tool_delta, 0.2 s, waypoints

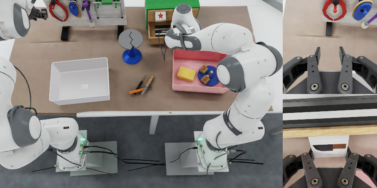R 191 1072 764, 0 99 10, 100 0 0, 64. L -497 767 716, -4 87 49, 100 0 8, 44. Camera 1110, -1 92 38, 100 1 0

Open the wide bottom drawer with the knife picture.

R481504495499500495459 L500500500500500500499
